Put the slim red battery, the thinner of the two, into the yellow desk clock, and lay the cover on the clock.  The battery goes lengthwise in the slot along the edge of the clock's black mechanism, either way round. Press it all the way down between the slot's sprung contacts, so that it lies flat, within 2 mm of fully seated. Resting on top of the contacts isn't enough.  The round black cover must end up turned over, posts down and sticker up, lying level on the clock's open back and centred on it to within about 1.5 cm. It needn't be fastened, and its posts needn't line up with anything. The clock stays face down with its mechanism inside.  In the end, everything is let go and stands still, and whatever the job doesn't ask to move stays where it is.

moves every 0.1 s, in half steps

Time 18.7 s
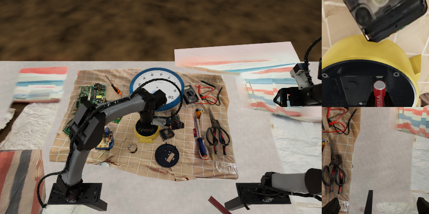C555 R619645358500588547600498503093 L482711360498600498494498400011

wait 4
L499500502
L498504499
L498506499
L497506497
L495508496
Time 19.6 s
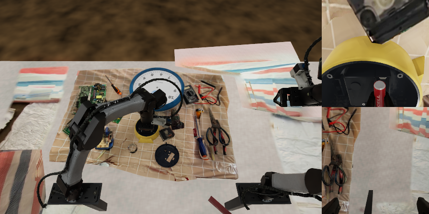C555 R619645358500588547600498503093 L483711361499600499494499400011

L494508494
L494506494
L494506494
L494506494
L494504494
L494506494
L494506494
L494506494
L494504494
L492506493
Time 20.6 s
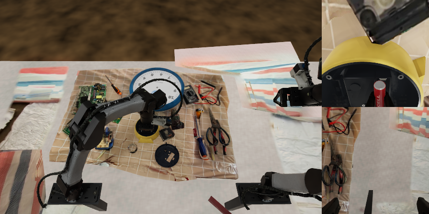C555 R619645358500588547600498503093 L483712361499600499494499400011

L494504494
L494504494
L495502494
L495502494
L497500495
L497500495
L497500495
L497500495
L497500495
L497500495
L497500495
L497500495
L495500494
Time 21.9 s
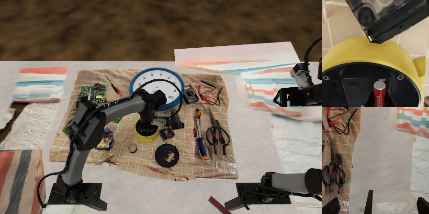C555 R619645358500588547600498503093 L483712361499600499494499400011

L495500494
L495500494
L494500492
L494500492
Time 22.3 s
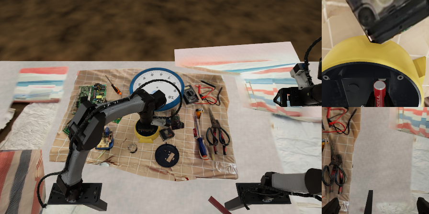C555 R619645358500588547600498503093 L483712361499600499494499400011

L494500492
L494500494
L494500494
L494500494
L494500492
L494500492
L494500494
L494500494
L494500494
L494500492
L494500494
L494500494
L494496492
L495494490500500500490
L494494492
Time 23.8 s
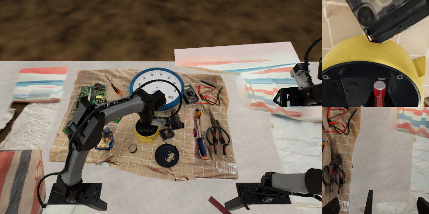C555 R619645358500588547600498503093 L482713360499600499494499400011

L494496494
L501490502
L502490501
L502490501
L504490501
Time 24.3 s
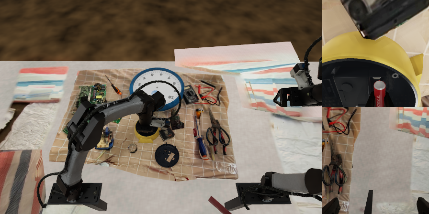C555 R619645358500588547600498503093 L481713359498600498494498400011

L503490503
L503490503
L503490503
L503490503
L503490503
L503490503
L503490503
L503490503
L503490503
L503492503
L503492503
L503492503
L504494501
L504494501
L505496504
L505498506500500500490
L505496506
L505496506
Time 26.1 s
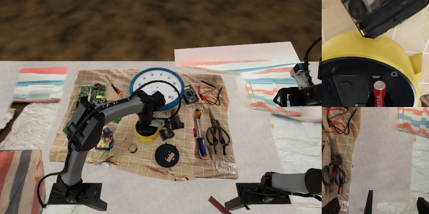C555 R619645358500588547600498503093 L481713359498600498494498400011

L506496506
L508496507
L508496509
L506498508
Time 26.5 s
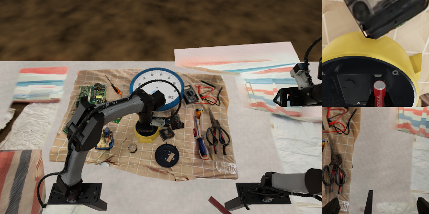C555 R619645358500588547600498503093 L482712360499600499494499400011

L503504503
L502506501
L502506501
L500506500
L500506500
L501506502
L501506502
L501506502
L502506501
L502508501
L500508500499500502514
L499508502499500502508
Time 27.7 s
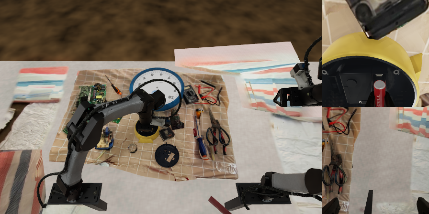C555 R619645358500588547600498503093 L482711360499600499494499400016

L499508502499500502505
L500508500
L500508500
L500508500
L500508500
L500494500
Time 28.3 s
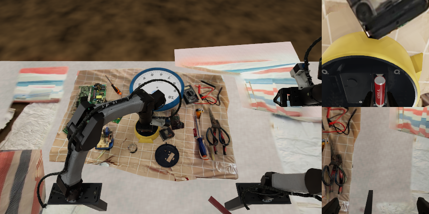C555 R619645358500588547600498503093 L482711360499600499494499400018

L500480500
L500464500
L498456499
L495462496
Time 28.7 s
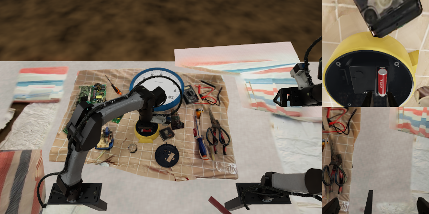C555 R619645358500588547600498503093 L483706361499600500494500400018

L494468494
L492478491498500501489
L494484494498500501489
L495500496
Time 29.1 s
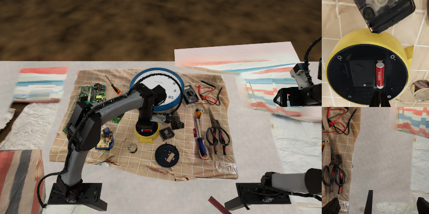C555 R619645358500588547600498503093 L482704360498600499494498400004

L499512498
L501522498
L501532498
L502530501
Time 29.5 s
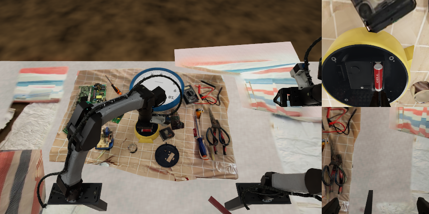C555 R619645358500588547600498503093 L481706360497600498495498400004

L503524503
L505516504
L504514501
L502512499
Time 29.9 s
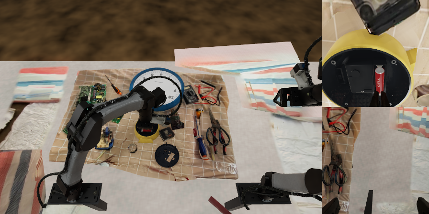C555 R619645358500588547600498503093 L482707360498600499494499400004

L501512498
L501512498
L500510500
L500510500
L500510500
L501510498
L501510498
L501510498
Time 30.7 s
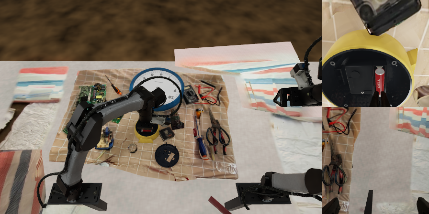C555 R619645358500588547600498503093 L482708360498600499494499400004

L501508498
L501508498
L501508498
L500508500
L500506500
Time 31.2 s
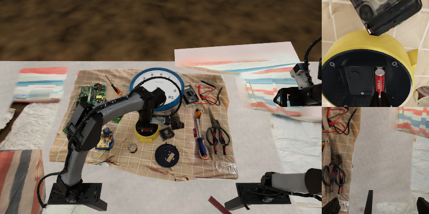C555 R619645358500588547600498503093 L482708360498600499494499400004

L500506500
L501506498
L501506498
L501506498
L501506498
L501506498
L501504498
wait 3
L500506500
L498512499
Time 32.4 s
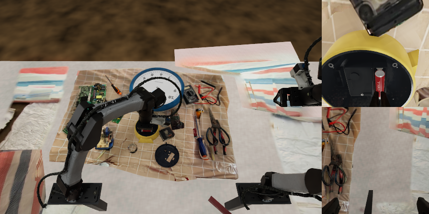C555 R619645358500588547600498503093 L482709360498600499494499400004

L498522499
L502528501
L505530504
L507532504
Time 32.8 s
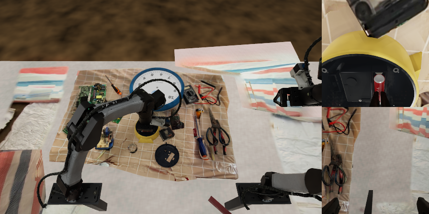C555 R619645358500588547600498503093 L482711360499600499494499400004

L503530503
L502528501
L502530501
L502530501
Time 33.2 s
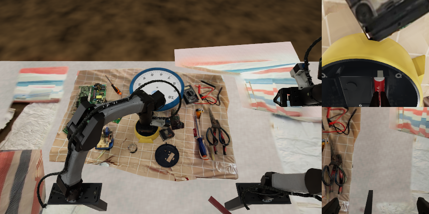C555 R619645358500588547600498503093 L482712360499600500494500400004

L500528500
L500532500
L501532498
L501532498
L501530498
L498532499
L498532499
L498532499
L501532498
L499532498
L499532498
L499532498
L499532498
L499532498
L499532498
L499534498
L499536498
L499536498
L499536498
L499536498
L499536498
L499536498
L499536498
L499536498
L497536497
L499536498
L497536497
L499536498
L497536497
L499536498
L499522498
L499510498
L498474499
L502436501
L503402497
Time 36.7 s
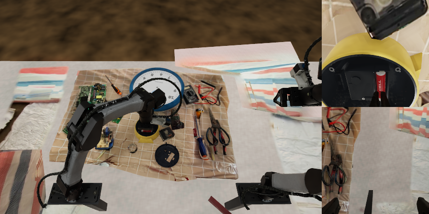C555 R619645358500588547600498503093 L483708361500600500494500400004

L501384490
L503404455492510498505
L509424421488518490505
L528454379484532478508
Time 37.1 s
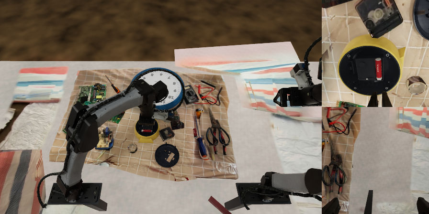C555 R619645358500588547600498503093 L485696357503600499491499400009

L546464357483542468506
L562470352486546458509
L577474358488548450507
L581480370489546447509
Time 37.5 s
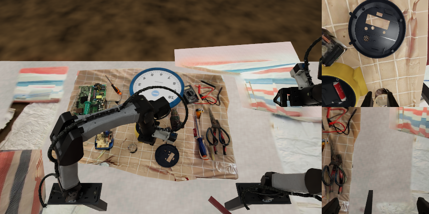C555 R619645358500588547600498503093 L491694333515598488469493405020

L583482377488546444506
L569500410491534453500
L556514440495524463500
L542524473500514473500
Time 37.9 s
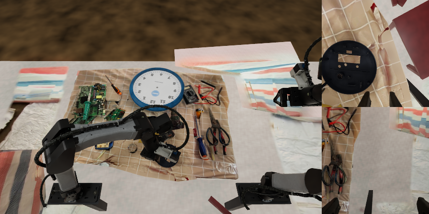C555 R619645358500588547600498503093 L498699318527594478454493412024

L534526492502508480500
L529514501501506482500
L525506499501506484500
L520500498500506487500
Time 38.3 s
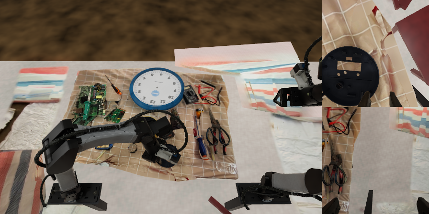C555 R619645358500588547600498503093 L500703318532592479453496412024

L514498496500504492500
L511496497500504492500
L509496497500504494500
L507496496500504494500
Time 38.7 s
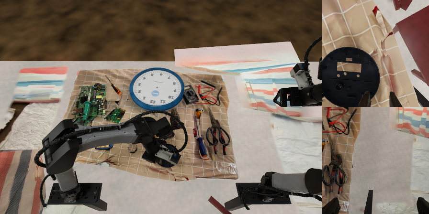C555 R619645358500588547600498503093 L500703318533592479453497412024

L510492495500504494500
L508492494499504496500
L507492496499504496500
L507492496499504496500
L509492497500504494500
L509492497500504494500
L509492497500504494500
L510492495499504496500
L510500495499504496500
L510508495499504496500
L510528495499504496500
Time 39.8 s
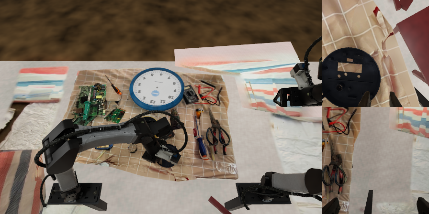C555 R619645358500588547600498503093 L500704318533592480453497412024

L511548493499504496500
L511556493499504496500
L514554494499504496500
L518542497500504494500
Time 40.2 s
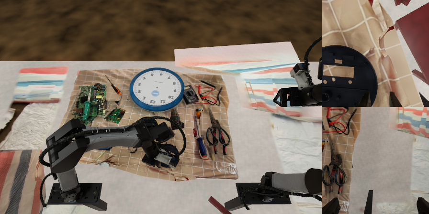C555 R619645358500588547600498503093 L499712317532592479452496412024

L519532500500504492500
L517526499500504492500
L516520496500504494500
L514514496499504496500
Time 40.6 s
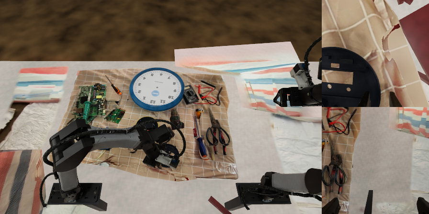C555 R619645358500588547600498503093 L500716317533592479452497412024

L512510495499504496500
L508508494
L508506494
L506506494
